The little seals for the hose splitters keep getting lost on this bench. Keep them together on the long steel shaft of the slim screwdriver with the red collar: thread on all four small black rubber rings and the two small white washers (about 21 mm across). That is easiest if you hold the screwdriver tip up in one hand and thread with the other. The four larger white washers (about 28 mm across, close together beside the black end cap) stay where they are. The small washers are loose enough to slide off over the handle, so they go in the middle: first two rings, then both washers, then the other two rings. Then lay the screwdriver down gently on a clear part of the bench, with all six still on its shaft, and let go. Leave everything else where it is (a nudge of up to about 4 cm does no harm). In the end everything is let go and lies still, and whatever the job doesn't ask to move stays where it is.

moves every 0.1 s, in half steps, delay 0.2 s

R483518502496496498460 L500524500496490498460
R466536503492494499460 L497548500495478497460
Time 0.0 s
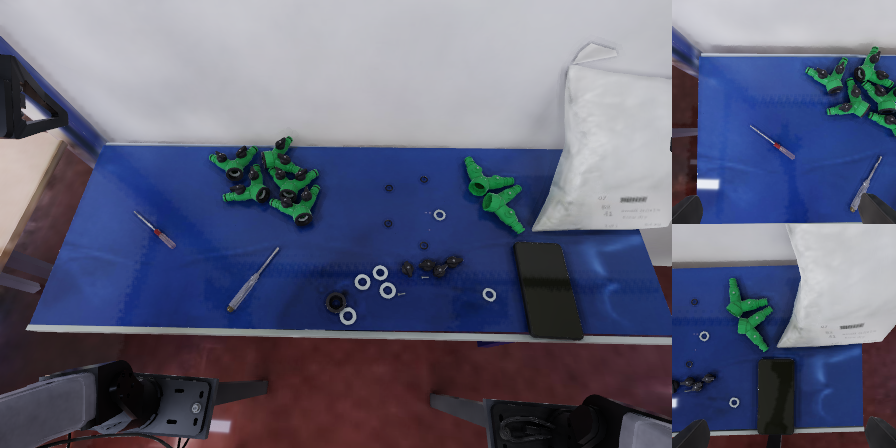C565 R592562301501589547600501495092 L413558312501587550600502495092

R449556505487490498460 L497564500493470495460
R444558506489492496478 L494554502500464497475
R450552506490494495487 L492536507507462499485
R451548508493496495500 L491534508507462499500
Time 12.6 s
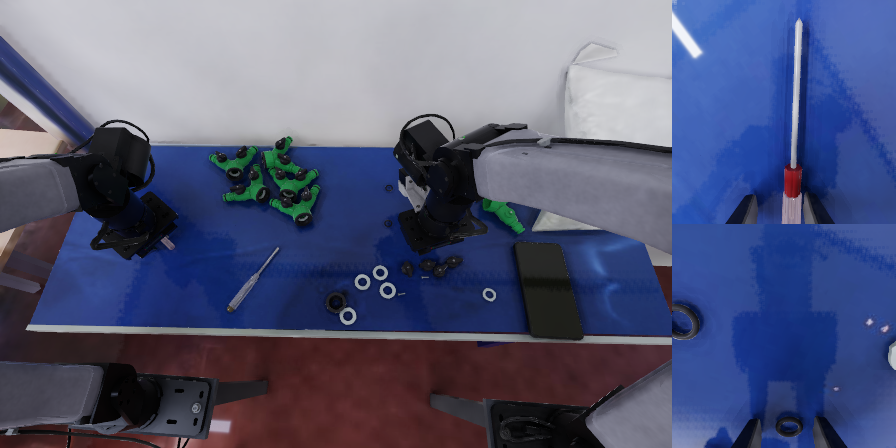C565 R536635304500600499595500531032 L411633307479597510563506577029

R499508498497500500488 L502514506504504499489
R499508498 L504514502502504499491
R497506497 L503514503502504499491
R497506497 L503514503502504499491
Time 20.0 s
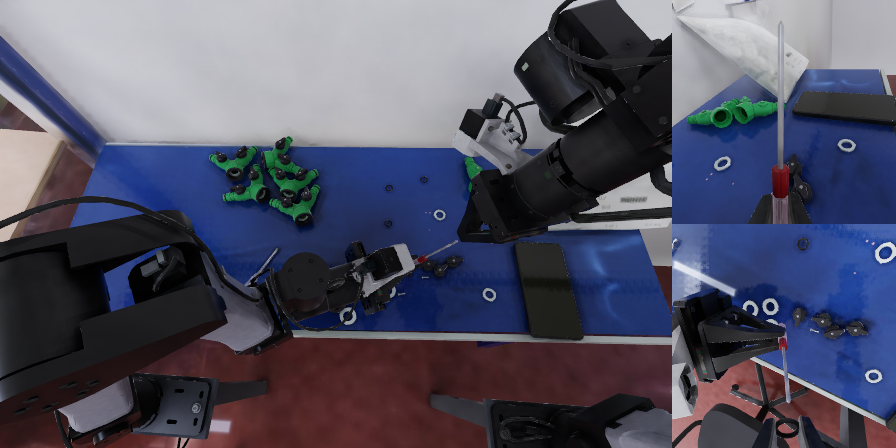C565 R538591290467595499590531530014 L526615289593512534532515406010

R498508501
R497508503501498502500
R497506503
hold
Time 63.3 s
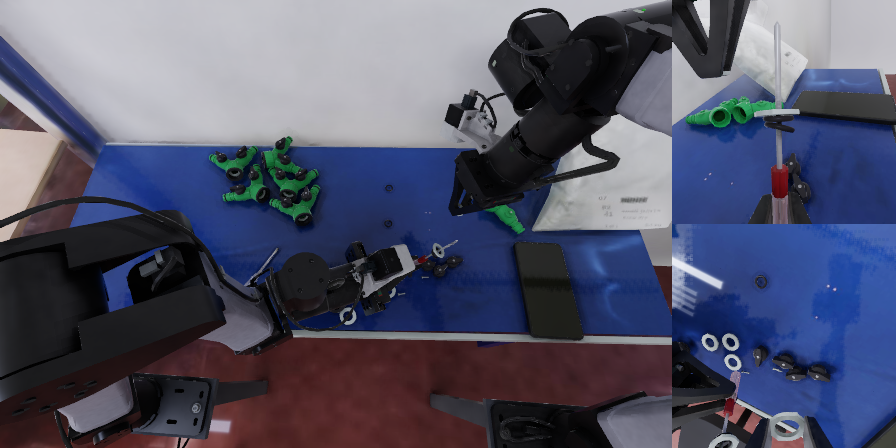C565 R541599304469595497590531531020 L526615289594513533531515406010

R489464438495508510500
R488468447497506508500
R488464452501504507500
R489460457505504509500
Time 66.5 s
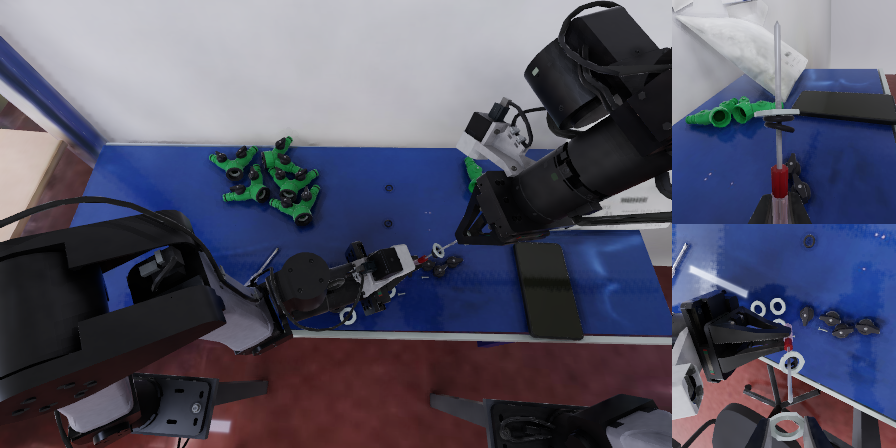C565 R537592290462592498589537526020 L526615289594513533531515406010

R500514500
R500514500
R500514500
R498512501
R500508503
R498504504
R500504503
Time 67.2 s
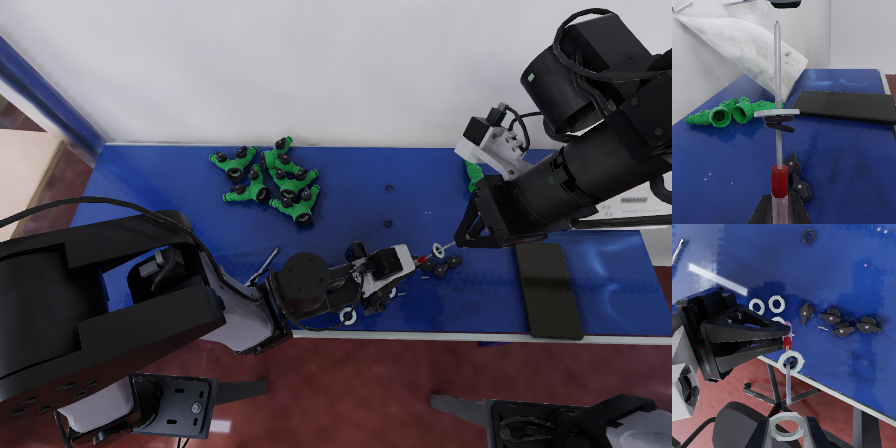C565 R537593289462592497589537526020 L526615289594513533531515406010

hold
hold
hold
hold
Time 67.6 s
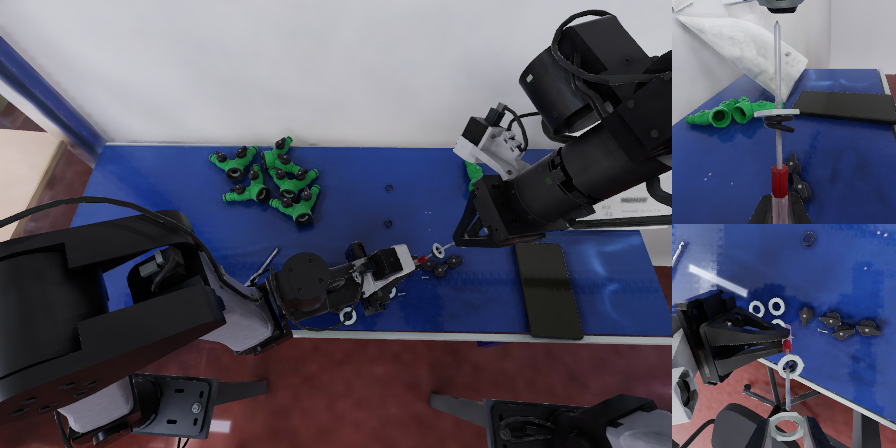C565 R537593290462592498589537526020 L526615289594513533531515406010

R498506501500498500500
R496510501
R496514501
R494514502503496500500
R494514502
R493514504
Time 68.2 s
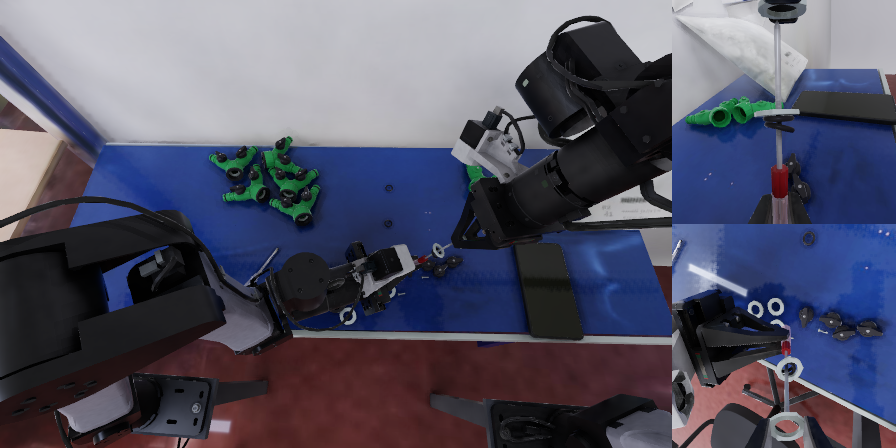C565 R537595290462592497589537526020 L526615289594513533531515406010

R491514502
R491514502504496502500
R491514502
R493510504
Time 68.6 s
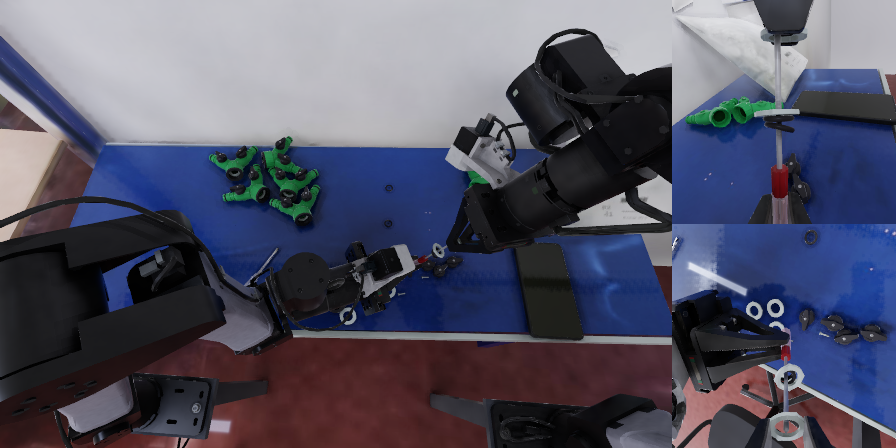C565 R536598289462592497589537528020 L526615289594513533531515406010

R494504505
R495500504
hold
hold
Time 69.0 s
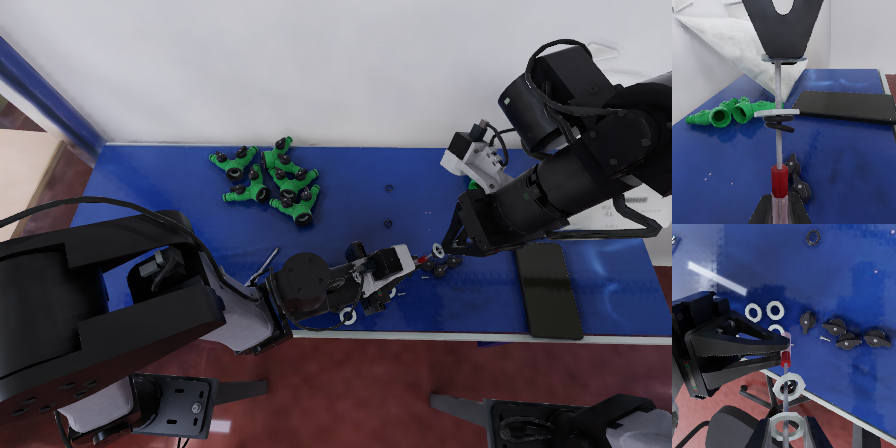C565 R535599290461592498588538528020 L526615289594513533531515406010

hold
hold
R500498500500498500514
R500496500500498500511
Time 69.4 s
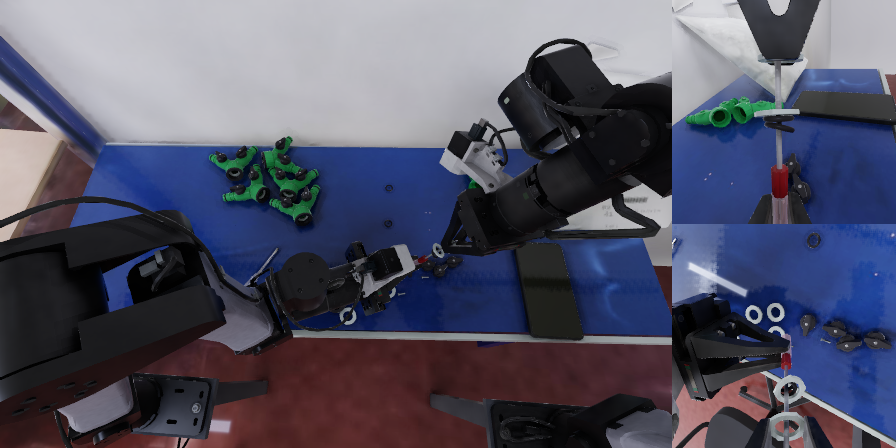C565 R535599290461592498588538529020 L526615289594513533531515406010

R511474501500498500507
R520450501
R512444532503492495500
R502448557505484488500
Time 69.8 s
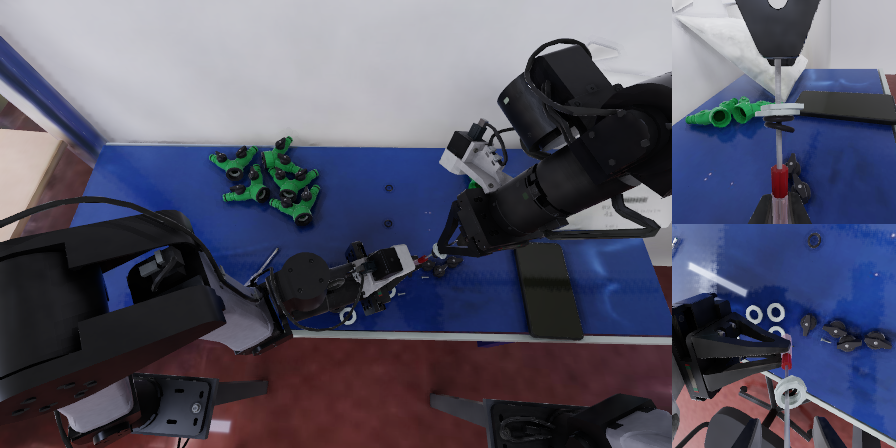C565 R535598290461592498588538529032 L526615289594513533531515406010

R498474555500482484500
R499514551499480477500
R502538548499478474500
R496550556503476473500
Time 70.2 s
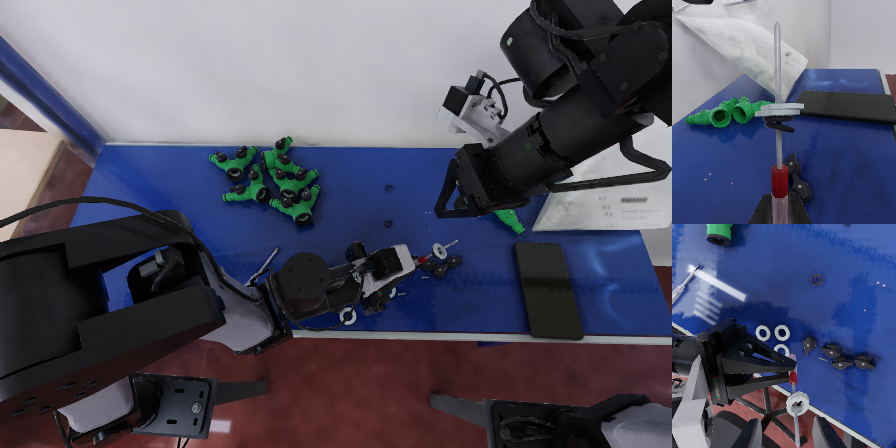C565 R533591301463593499587535534032 L526615289594513533531515406010

R500538545504480478500
R499540551507480478500
R494540561513478478500
R488550574514476477500
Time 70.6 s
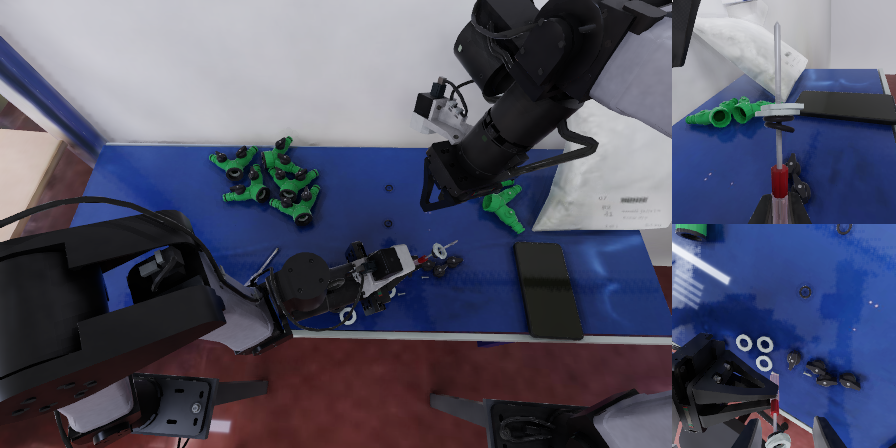C565 R531599306472596494587528541032 L526615289594513533531515406010

R493544559510480481500
R494546563511480480500
R494546569514478480500
R489554579514476477500
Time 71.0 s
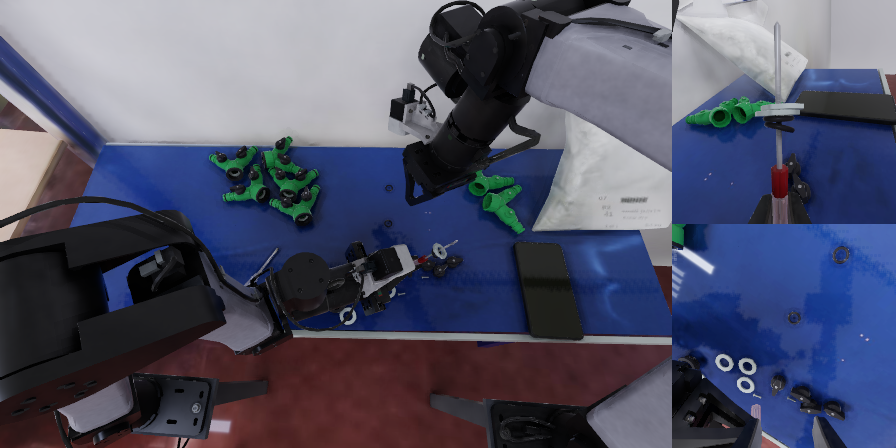C565 R528606313478597494585522548032 L526615289594513533531515406010

R494546561510480481500
R496548562510480478500
R496548565510478478500
R492552570512476477500
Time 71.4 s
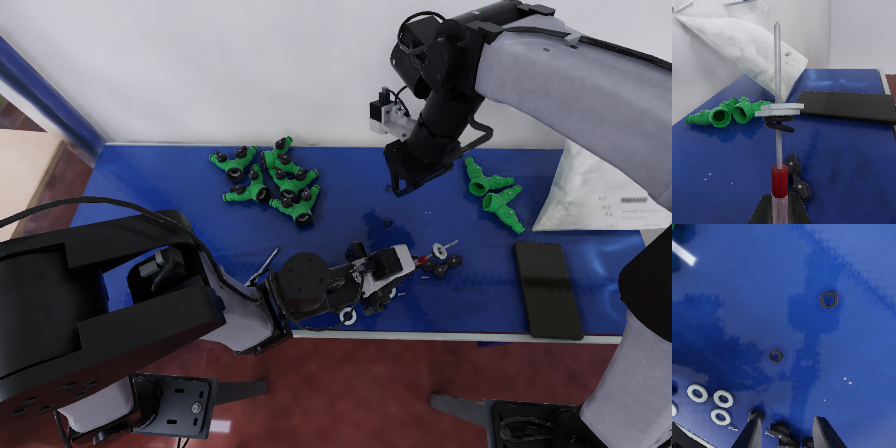C565 R524614322485599496581515557032 L526615289594513533531515406010

R498550552507478478500
R506550537506482479500
R508542530507486483500
R509540529507488486500
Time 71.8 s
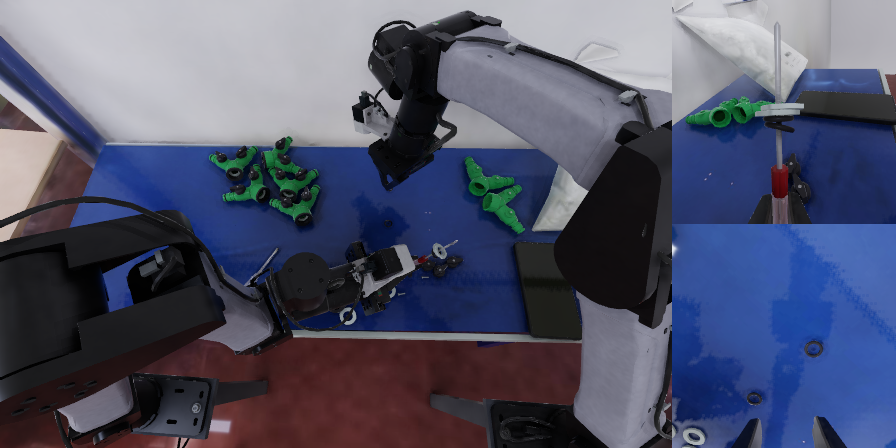C565 R521622330492600498577508564032 L526615289594513533531515406010

R507540529505490488500
R508536527505492488500
R507532526505492488500
R507528523506492489500
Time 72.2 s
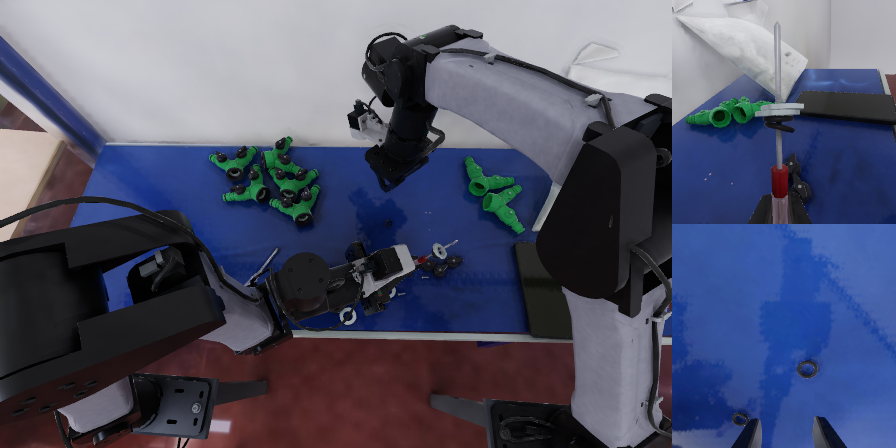C565 R521627332495600498575505566032 L526615289594513533531515406010

R506524522505492490500
R506526522505492490500
R507528520504492489500
R509524519504494489500
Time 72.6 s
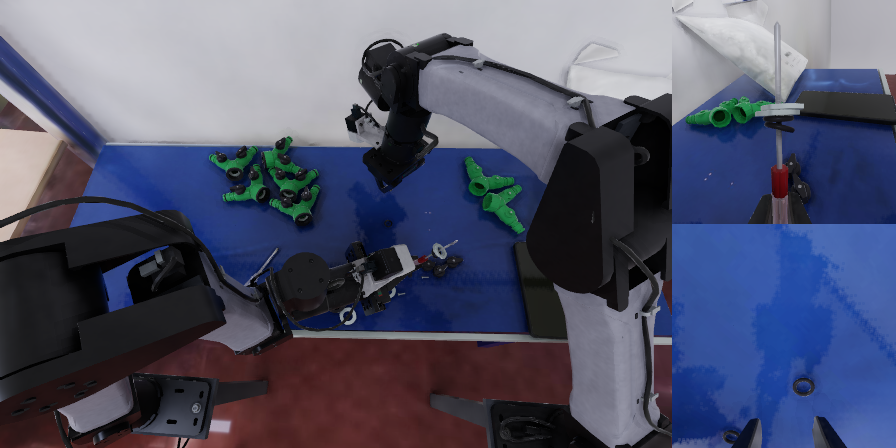C565 R521629333495600499574504567032 L526615289594513533531515406010

R509516516505494490500
R509510516503494492500
R510510515503494492500
R511510512503494492500
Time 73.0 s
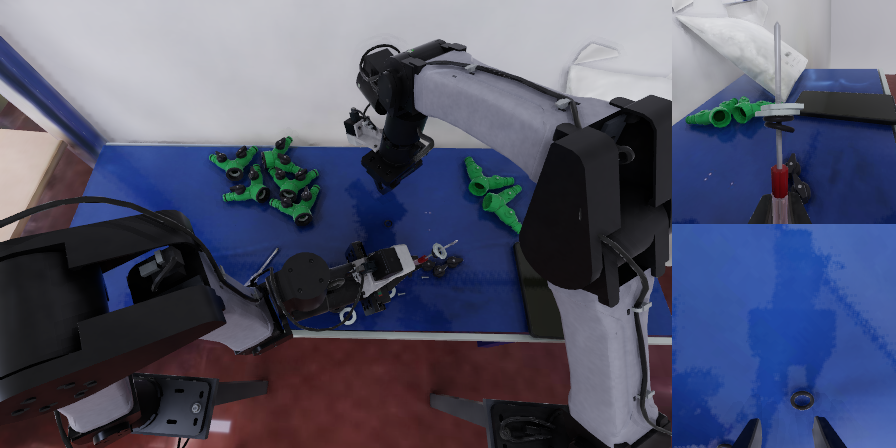C565 R520631334496600499574503567032 L526615289594513533531515406010

R511510512503494492500
R509510511502496493500
R507506508502498493500
R505504503
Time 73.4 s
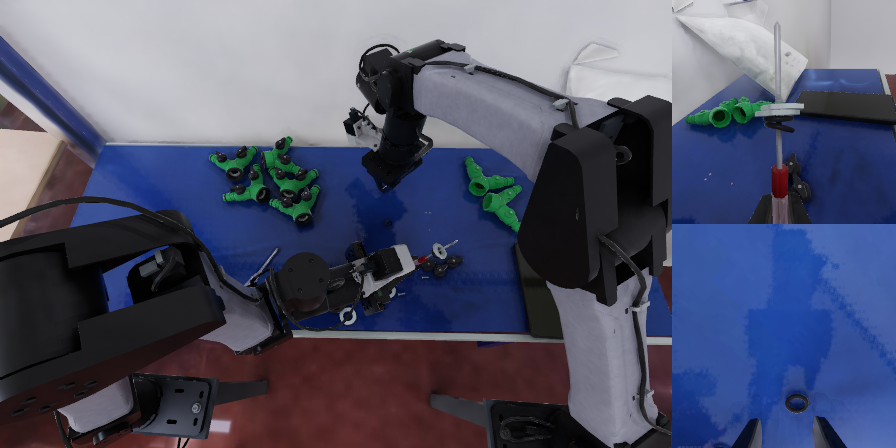C565 R521632335498600500573501569032 L526615289594513533531515406010

R504500499
hold
hold
R499498496
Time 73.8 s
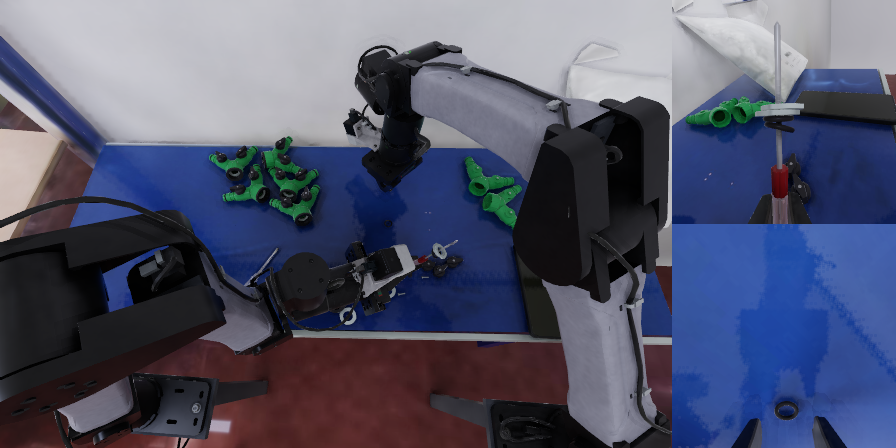C565 R522632336500600501572499569032 L526615289594513533531515406010

R499498496
R499498496
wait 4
R505504496
R506508495496502501500
R505514496
R505518496494502500500
R505522496494502500500
R505526496493500498500
R505524496494500500500
R505520496
R503514497
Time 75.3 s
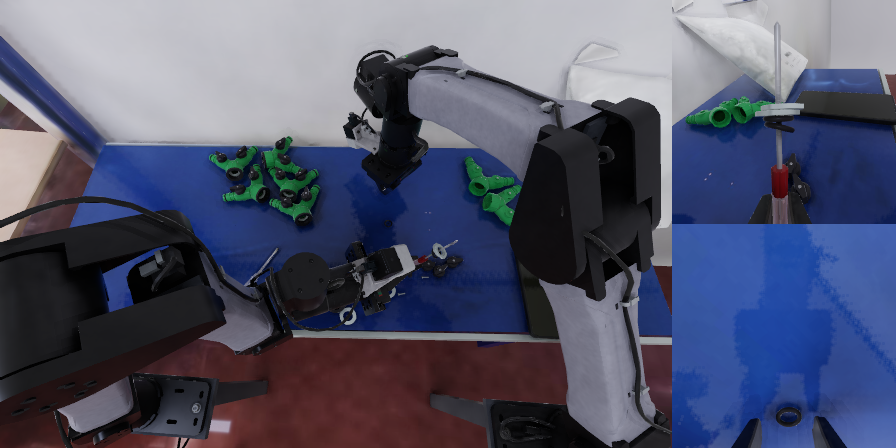C565 R522635335502600499572499569032 L526615289594513533531515406010

R503512497
R503512497
R503512497
R503512497
R504512499
R503512497
R502510499
R498508501
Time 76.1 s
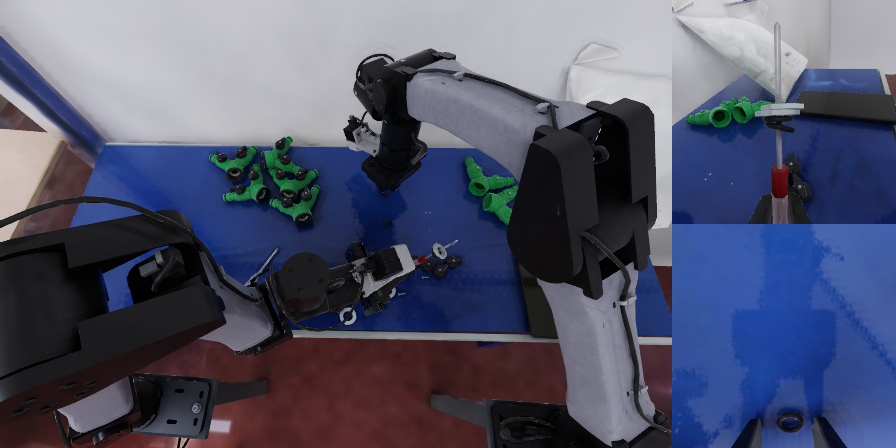C565 R522635335502600498572500569032 L526615289594513533531515406010

R498508501
R499508498
R499508498
R500508497
R500508497
R500506497
R500508497
R500506497
R500508497
R500508497497500500478
R500508497497500500478
R497506497497500500489
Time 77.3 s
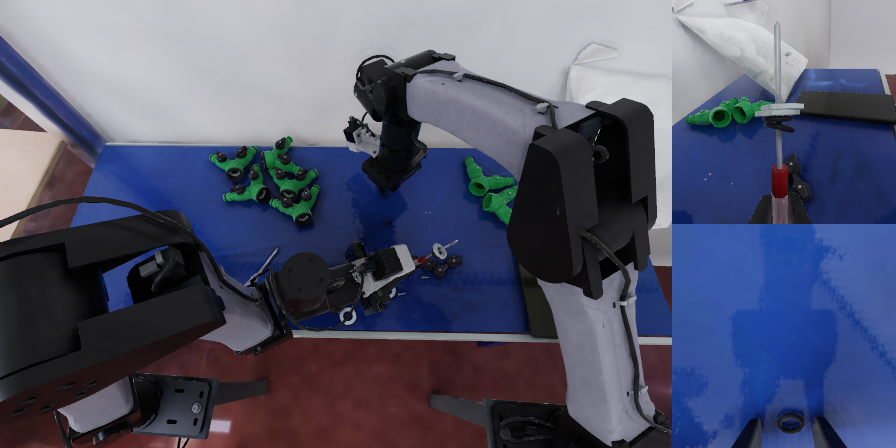C565 R522635335502600499572499569021 L526615289594513533531515406010

R498506494
R498506494
R499506496
R500482494497502500505
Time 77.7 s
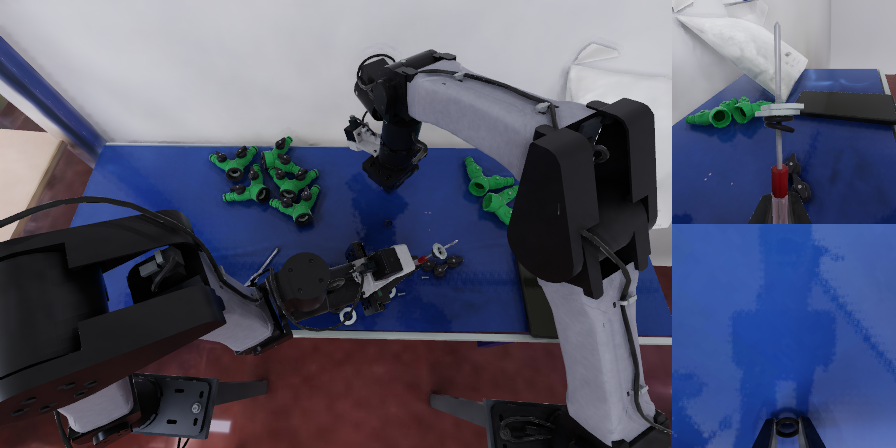C565 R522635336502600499572499569014 L526615289594513533531515406010

R500458494
R507422475495508507500
R514388458496518514500
R523364432496528522500
R519368446501526520500
R525358441504534526500
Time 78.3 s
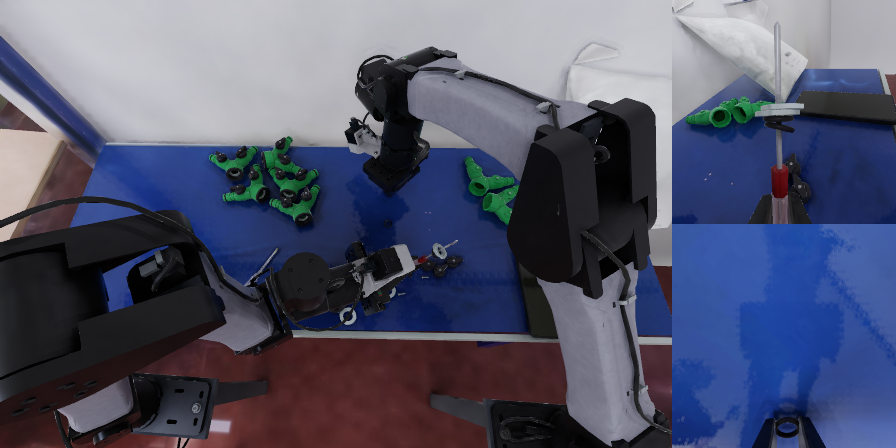C565 R523632330500600492574505567014 L526615289594513533531515406010

R524364434503538531500
R532366409498544534500
R530354410500548537500
R526350411502548538500
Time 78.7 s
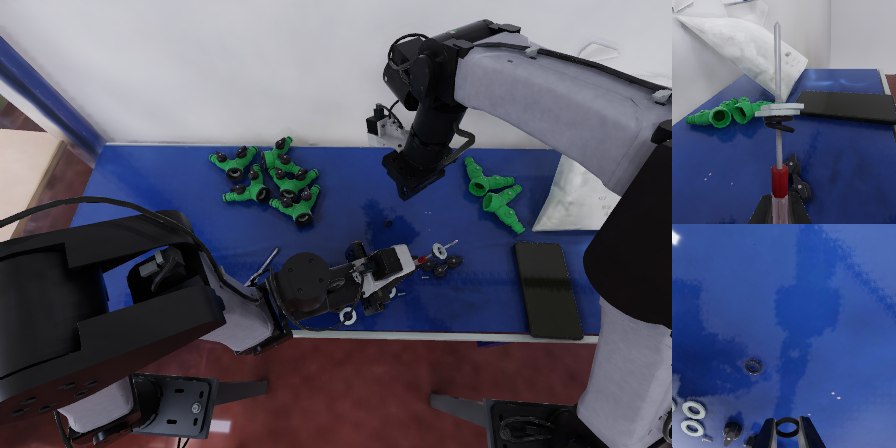C565 R529617319488599490582515555014 L526615289594513533531515406010

R527360403499548538500
R530372394496548538500
R524406405495536528500
R517434422499524520500
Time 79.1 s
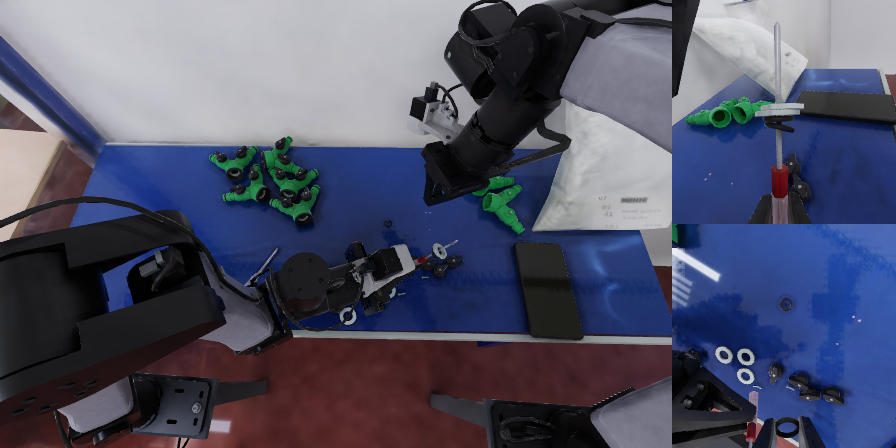C565 R534600306470595495588530536014 L526615289594513533531515406010

R508458440499514511500
R508470451499510508500
R507468459504510507500
R508464464507508508500
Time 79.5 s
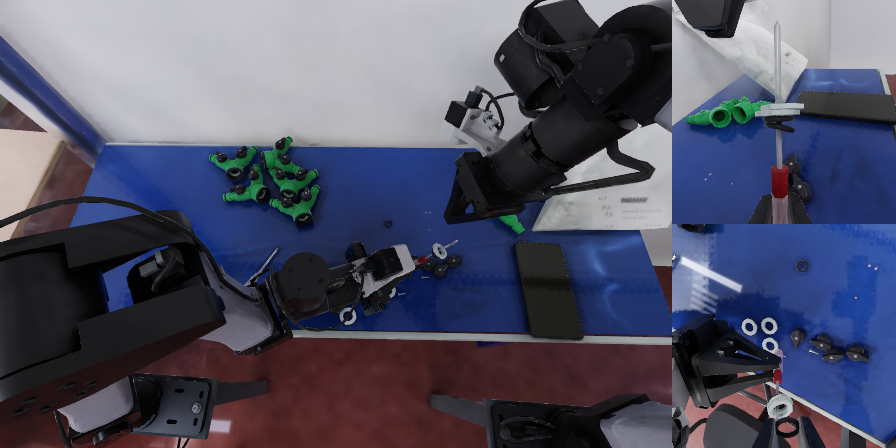C565 R536596298465593495589535529014 L526615289594513533531515406010

R508462467507508508500
R508462469507506508500
R508466469507506508500
R508468469505506506500
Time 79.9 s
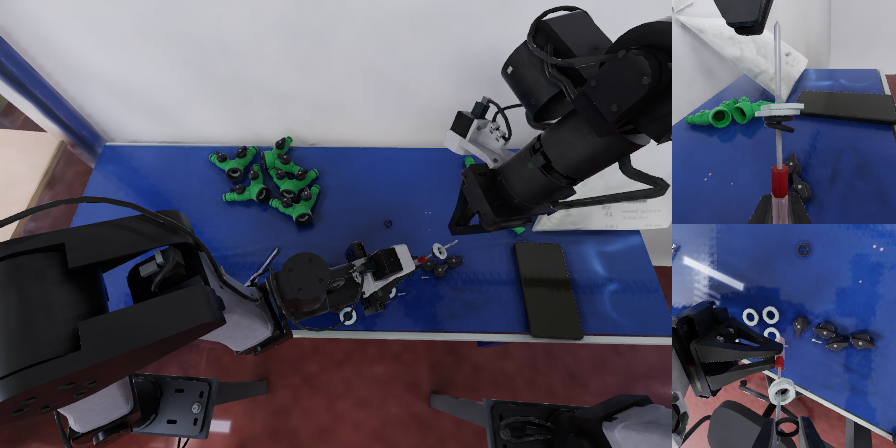C565 R537596294464593494589536527014 L526615289594513533531515406010

R507466475507508505500
R504466480507508505500
R506468482507506505500
R504470483507506505500
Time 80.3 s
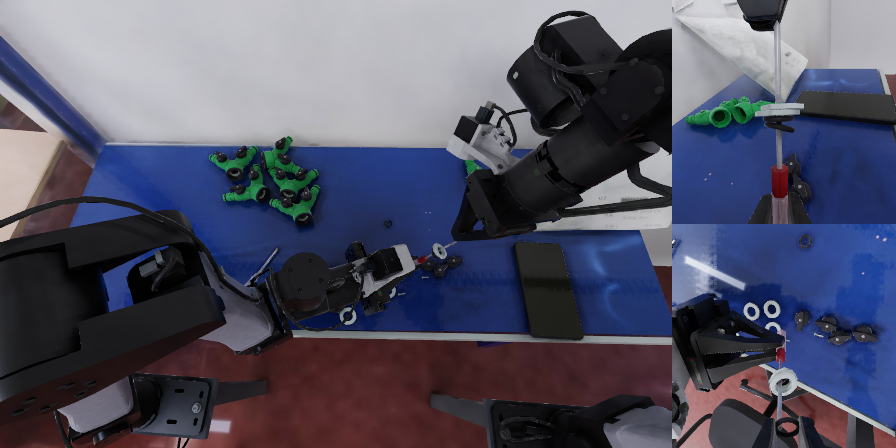C565 R537595292463593494589537527014 L526615289594513533531515406010

R504468483507506505500
R504468483507506505500
R504470486507504505500
R502480490504502505500
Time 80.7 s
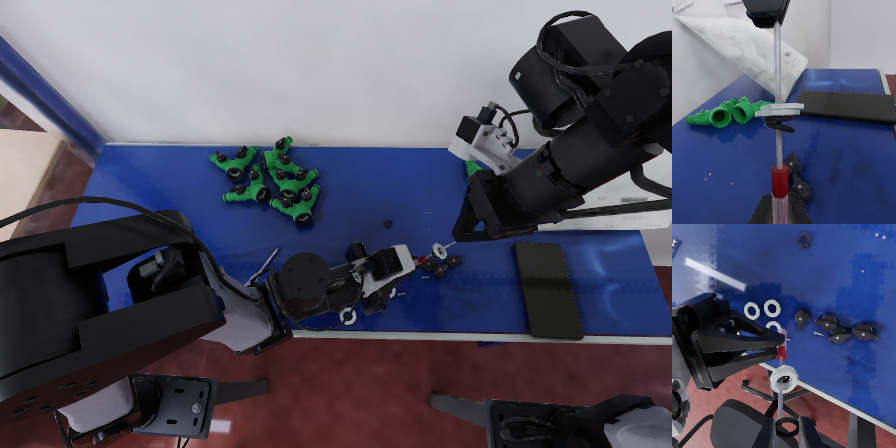C565 R538594291463593496589537526014 L526615289594513533531515406010

R500492494
hold
hold
hold
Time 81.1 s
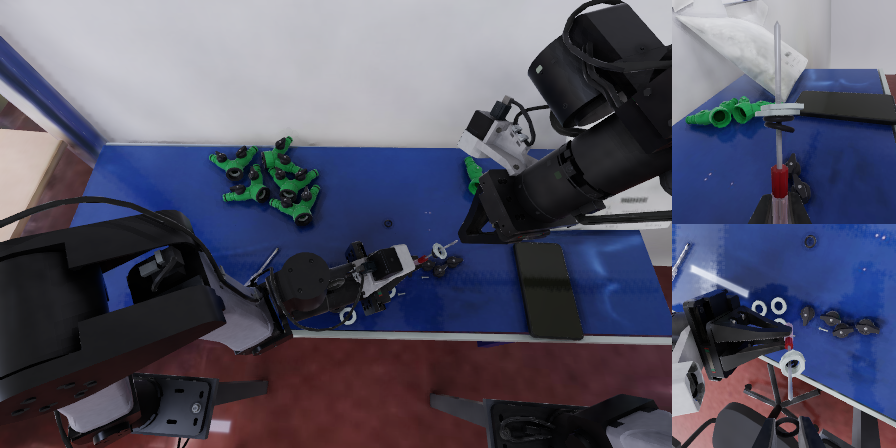C565 R538591290461592498589538526014 L526615289594513533531515406010

R500508503
R498512501
R497516503
R495516507
R494508511
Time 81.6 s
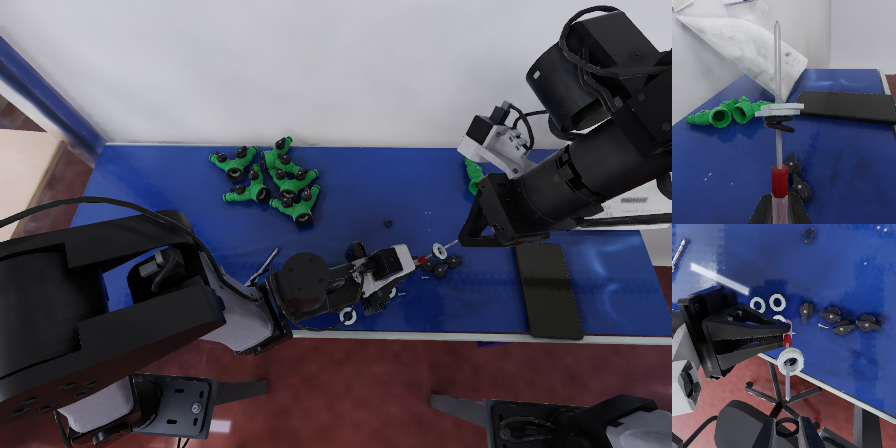C565 R538593288462592495589538525014 L526615289594513533531515406010

R492502512507498502500
R492496515510498502500
R492496515508498501500
R492496515507498502500
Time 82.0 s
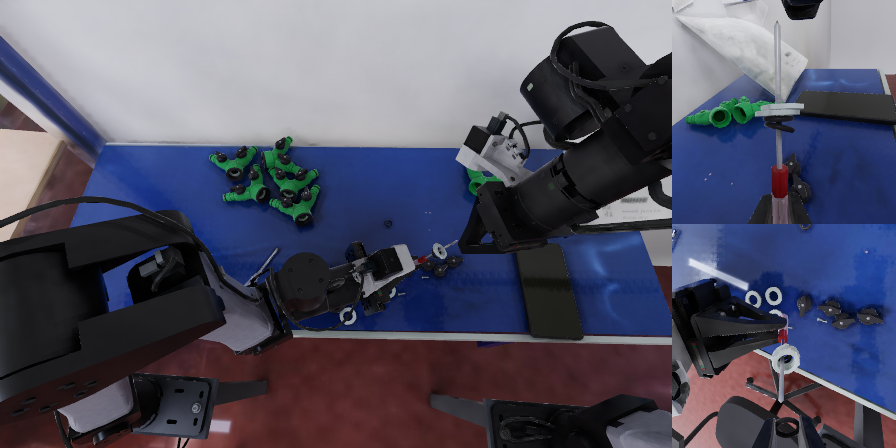C565 R539595288462592494589538524014 L526615289594513533531515406010

R493496514507498502500
R496496514507498502500
R496496511507498502500
R497498508
R497498505
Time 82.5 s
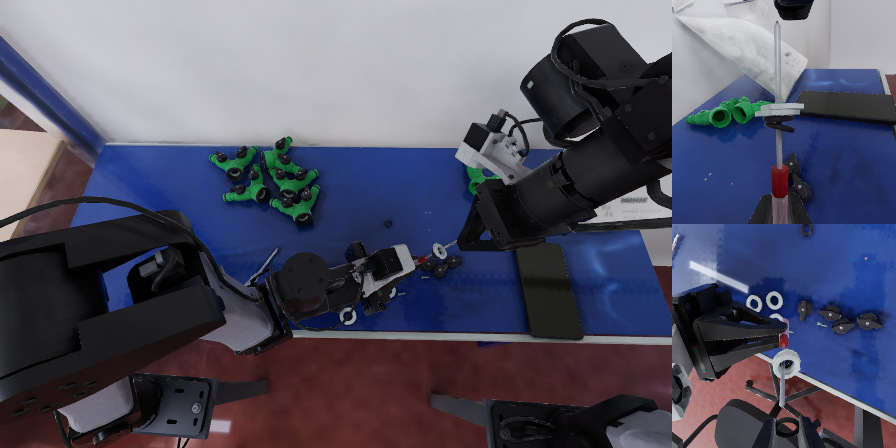C565 R538595289462592496589538525014 L526615289594513533531515406010

hold
hold
hold
hold
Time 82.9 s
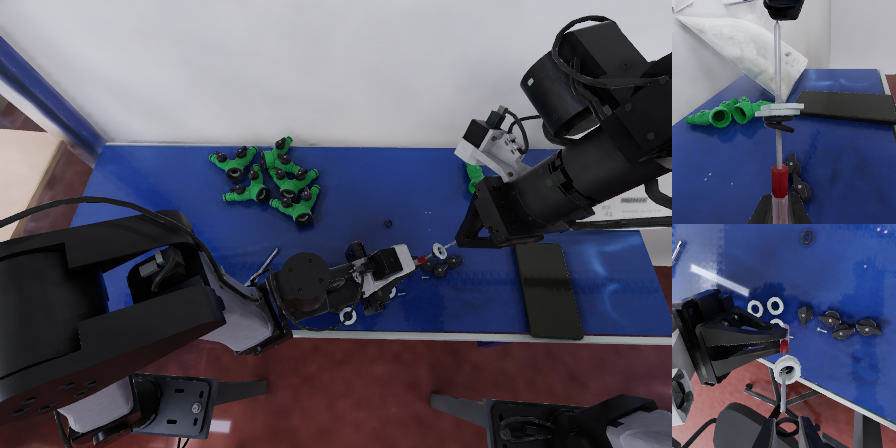C565 R538594290461592497589538525014 L526615289594513533531515406010

R496504501
R490508501503496500500
R490514501
R489520499
R493520495
R493520495499496498500
R493522495
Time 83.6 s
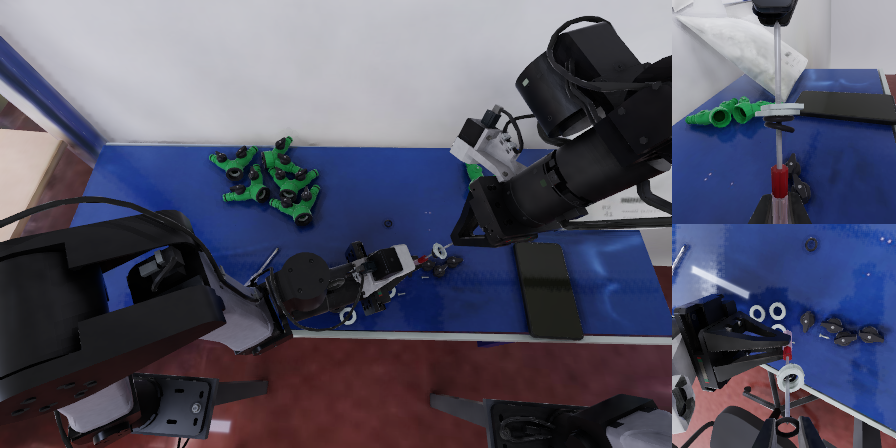C565 R536595291460592498588538527014 L526615289594513533531515406010

R492526494500496500500
R490526495
R489520494 L501492502
R489516494 L501488502
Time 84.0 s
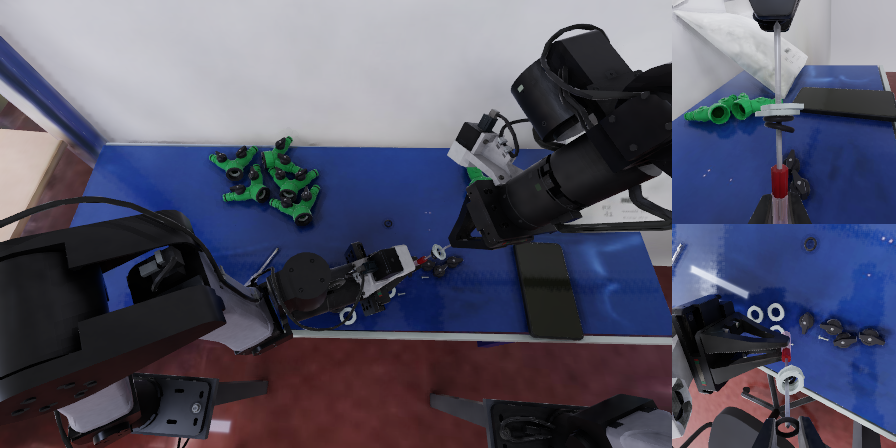C565 R536597291461592499588538527014 L526616289593515533531515406010

R491514492 L503486500
R491514492 L503486500
R493510495 L503492500
R498510494
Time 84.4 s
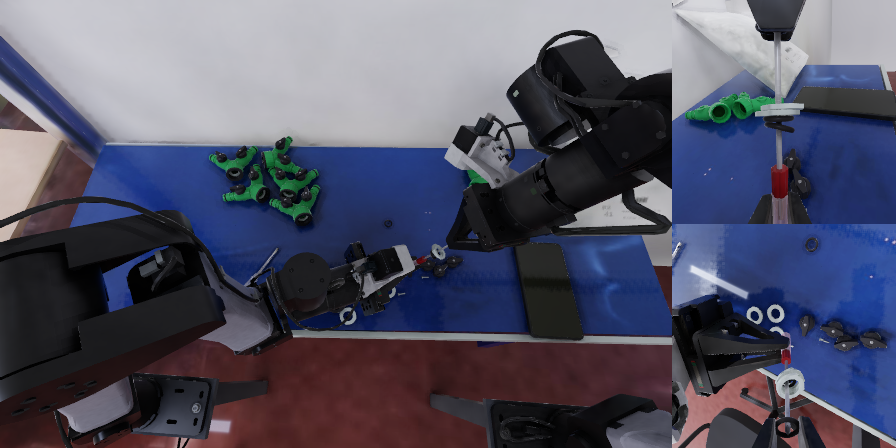C565 R536598291461592499588538528014 L526616289593514533531515406010

R498508494
R499506496
R497502497
hold
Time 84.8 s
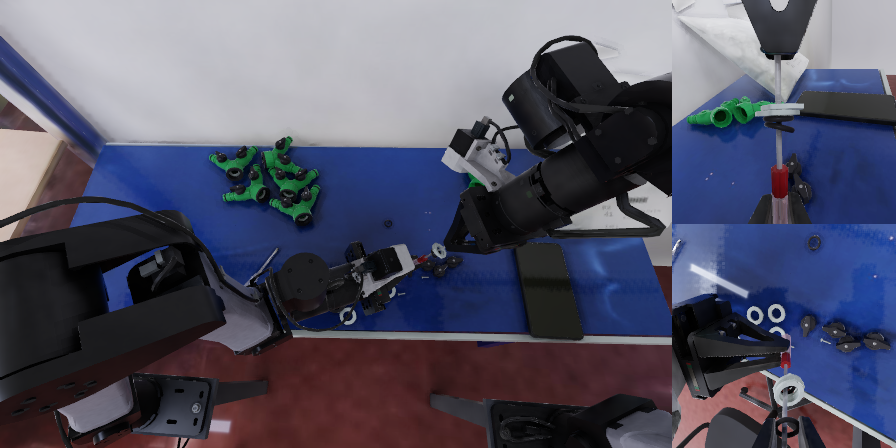C565 R535599290461592498588538529014 L526615289593512533532515406010

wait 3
R502502499499500498517
R502500499499500498517
R511478501499500498511
R520454501
